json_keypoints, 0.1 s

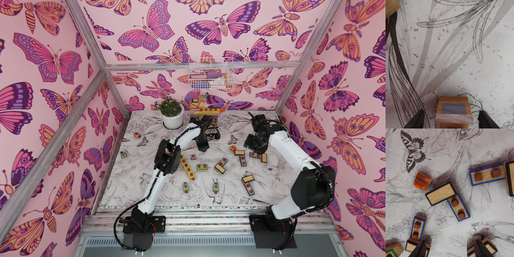R 334 -245 148, 25 5 -97, -48 -86 -17, 48. L 423 0 27, 5 -18 -98, -98 -22 -1, 53. Camera -121 59 908, 62 1 -79, -1 -100 -2
{"right": {"points": [303.5, -250.4, 263.6, 349.9, -215.3, 153.2, 317.2, -274.2, 141.9]}, "left": {"points": [416.3, 22.0, 145.3, 386.8, -7.8, 27.0, 458.3, 8.3, 27.9]}}

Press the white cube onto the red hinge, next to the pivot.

{"right": {"points": [303.5, -250.4, 263.6, 350.1, -214.8, 153.3, 316.9, -274.7, 141.8]}, "left": {"points": [415.3, 21.0, 140.5, 384.3, -8.4, 22.5, 455.9, 6.6, 22.7]}}
